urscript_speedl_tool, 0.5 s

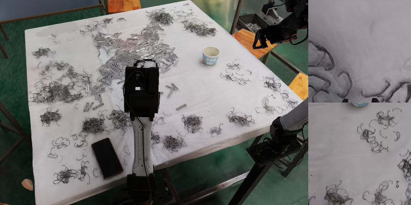R 427 524 778, -18 86 47, 93 -1 36, 95. L -24 805 677, 2 100 0, 100 -2 -6, 24. Camera 847, 0 74 67, 100 0 0

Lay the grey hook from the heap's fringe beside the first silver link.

speedl(in_tool([0.000, 0.000, 0.000, 0.00, 0.00, 0.00]), a=5) # right
rq_move(0) # right
speedl(in_tool([0.000, -0.001, -0.002, 0.01, -0.01, 0.00]), a=5) # left
rq_move(191) # left
